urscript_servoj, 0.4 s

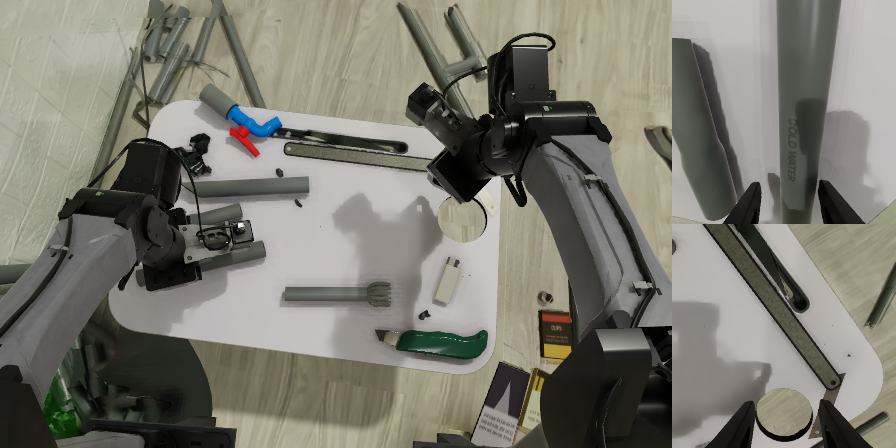R joints 6 112 89 -54 -13 -42, 419 -147 95, 20 25 -95, 76 -65 -1, 48. L joints -2 94 55 -49 1 70, 271 223 32, 1 0 -100, -95 -31 -1, 44. Camera 153 -6 759, 25 1 -97, 7 -100 0
servoj([0.1028, 1.9490, 1.5614, -0.9351, -0.2206, -0.7406]) # right
rq_move(123) # right
servoj([-0.0400, 1.6470, 0.9622, -0.8609, 0.0179, 1.2191]) # left
rq_move(134) # left

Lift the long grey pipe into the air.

servoj([0.3825, 2.1194, 1.7829, -1.0063, -0.3103, -0.9434]) # right
rq_move(119) # right
servoj([-0.0326, 1.2956, 0.9175, -0.8494, 0.0969, 1.2856]) # left
rq_move(112) # left
